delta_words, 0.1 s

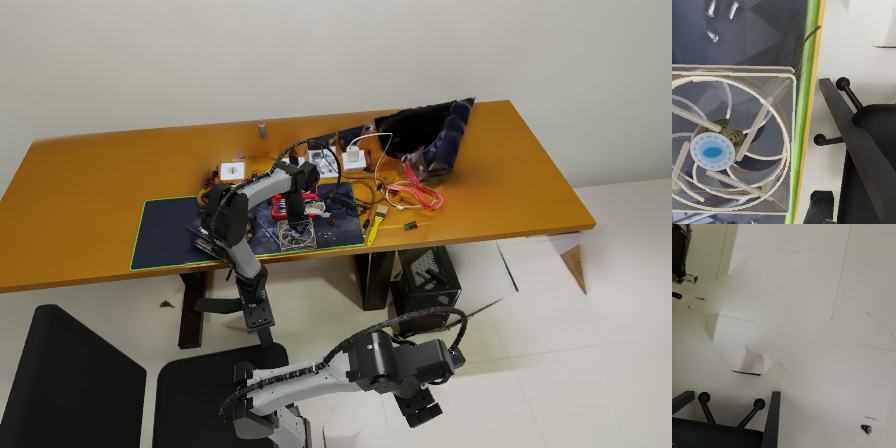R 163 854 293, 41 90 15, 34 0 -94, 93. L -121 1036 874, 6 100 4, 20 3 -98, 36. Camera 1152, 0 76 65, 100 0 0

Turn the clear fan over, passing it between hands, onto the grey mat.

L left 9 down 11 near 1 tipnear 2 cw 1 tipleft 2 close 1
